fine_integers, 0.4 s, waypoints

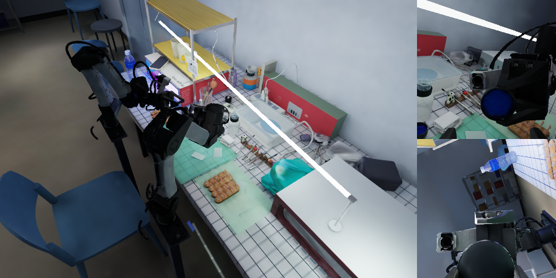R 291 -20 214, 0 100 -7, -36 -6 -93, 40. L 266 49 220, 61 -79 11, -77 -56 31, 55. Camera -133 -806 907, 39 60 -70, 84 -55 -1
29110,-1997,21373,-16180,2965,2803,3957,26613,4917,22041,15960,-4878,15158,5497

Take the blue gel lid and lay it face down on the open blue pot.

30509,-3761,18904,-18636,995,1123,3428,26977,7954,18634,18318,-7665,12994,5568
